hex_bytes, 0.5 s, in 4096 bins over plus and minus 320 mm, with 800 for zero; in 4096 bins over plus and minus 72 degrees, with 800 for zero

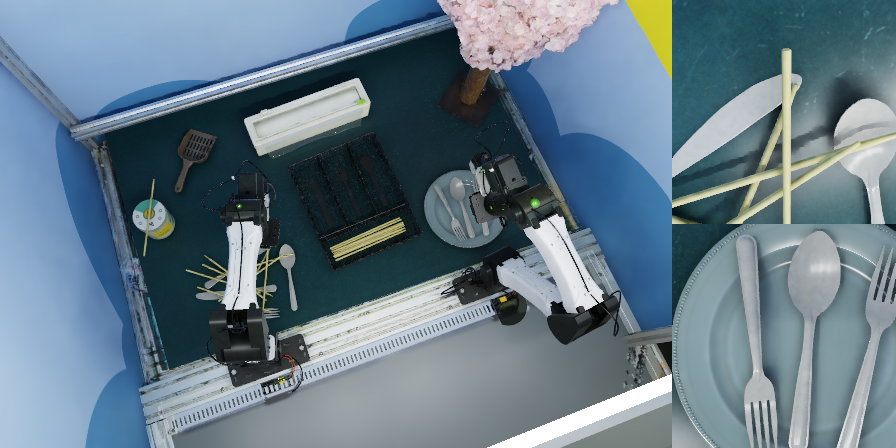R 339 1175 425, -13 92 37, 94 0 33, 22. L -183 1229 349, -1 100 7, 100 1 -6, 15. Camera 1364, 0 95 30, 100 0 0

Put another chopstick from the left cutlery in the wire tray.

800800800800800800C077FF80280B800800800D78
